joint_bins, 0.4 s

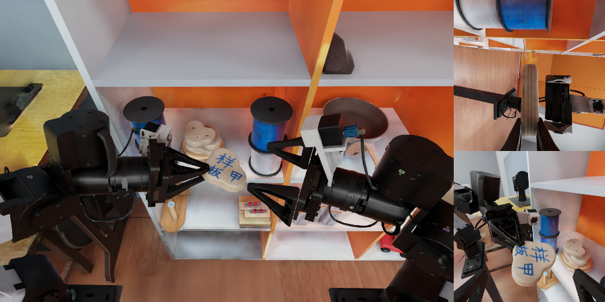R joints 43 35 17 15 -24 3, 159 -65 531, 38 92 -6, 92 -38 -9, 94. L joints -40 52 25 8 34 -80, 175 41 496, 24 -93 -27, 8 -25 96, 17. Camera -93 -10 862, 65 2 -76, 1 -100 -1

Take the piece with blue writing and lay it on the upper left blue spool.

173 123 119 135 222 139 255 114 131 122 148 61 120 0
